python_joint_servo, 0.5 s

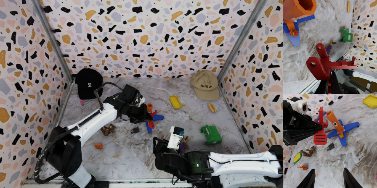R joints 84 68 48 -32 51 82, 158 -34 194, 82 31 -48, 1 -85 -53, 46. L joints -33 92 75 -40 37 -45, 274 5 195, 5 -75 -66, -2 -66 75, 5. Camera -139 70 867, 65 -3 -76, -2 -100 3
right.servo_j([1.472, 1.193, 0.844, -0.553, 0.891, 1.431])
right.gripper.move(0.046)
left.servo_j([-0.568, 1.606, 1.302, -0.690, 0.641, -0.777])
left.gripper.move(0.005)

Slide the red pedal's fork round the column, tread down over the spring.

right.servo_j([1.491, 1.223, 0.802, -0.449, 0.973, 1.469])
right.gripper.move(0.047)
left.servo_j([-0.594, 1.542, 1.143, -0.515, 0.723, -0.857])
left.gripper.move(0.000)
